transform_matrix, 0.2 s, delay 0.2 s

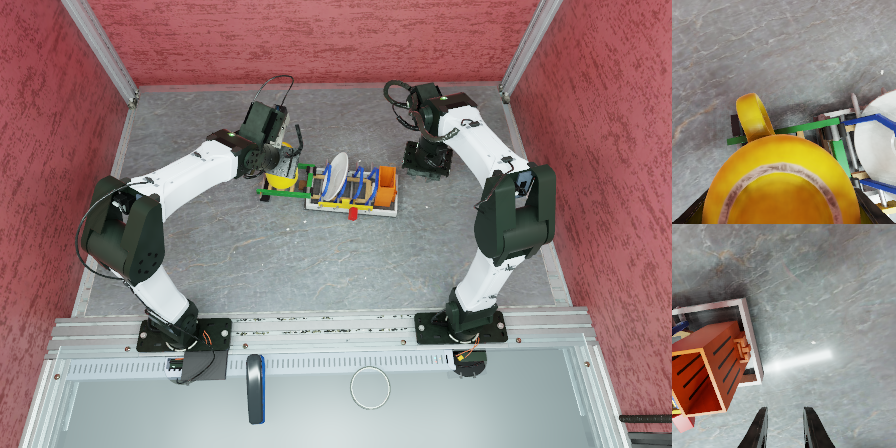R 327 -235 131, 10 -3 -100, -27 -96 0, 26. L 382 99 137, 55 -17 -82, -31 -95 0, 81. Camera -195 -17 917, 46 -2 -89, -3 -100 0
right matrix: 0.959 -0.265 0.096 0.327 -0.264 -0.964 -0.026 -0.235 0.100 0.000 -0.995 0.131; gripper: 0.026
left matrix: 0.779 -0.307 0.546 0.382 -0.254 -0.952 -0.173 0.099 0.573 -0.004 -0.820 0.137; gripper: 0.081

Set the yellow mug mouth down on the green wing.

right matrix: 0.960 -0.264 0.097 0.327 -0.263 -0.964 -0.025 -0.236 0.100 -0.001 -0.995 0.131
left matrix: 0.779 -0.299 0.550 0.382 -0.246 -0.954 -0.170 0.100 0.576 -0.003 -0.817 0.129; gripper: 0.040
